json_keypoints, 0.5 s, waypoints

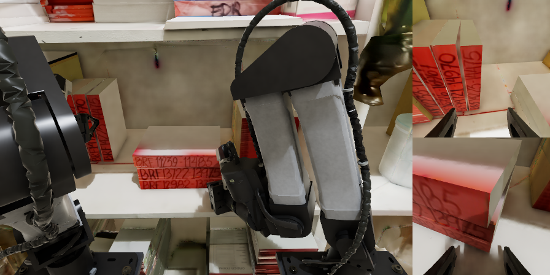R 222 -29 32, 88 33 -35, 36 -93 1, 56. L 284 306 174, 95 -14 -26, -13 -99 4, 59. Camera -244 3 424, 87 0 -49, 0 -100 -1
{"right": {"points": [117.2, -68.8, 73.6, 208.7, 6.5, 31.2, 235.9, -64.4, 31.9]}, "left": {"points": [169.1, 322.7, 205.6, 278.3, 266.5, 175.6, 289.0, 345.0, 172.1]}}

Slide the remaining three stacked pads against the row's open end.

{"right": {"points": [119.1, -69.0, 74.0, 211.1, 5.1, 30.3, 237.8, -66.3, 32.0]}, "left": {"points": [158.2, 329.4, 222.4, 261.7, 263.2, 192.3, 280.4, 341.0, 192.1]}}
